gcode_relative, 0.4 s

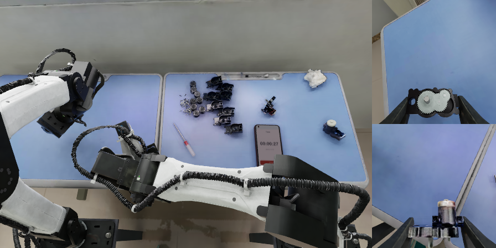R 192 149 80, 53 27 -81, 45 -89 -1, 61. L 294 406 83, 2 72 -69, 91 -30 -29, 60. Camera 4 -7 711, 41 4 -91, 2 -100 -4

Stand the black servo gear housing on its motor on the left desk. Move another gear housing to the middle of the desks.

T1 G91 G1 X0.7 Y12.0 Z-30.9 A1.6 B-0.7 C0.7 S49.8
T2 G91 G1 X33.7 Y3.0 Z-31.5 A8.4 B-12.8 C8.9 S49.7
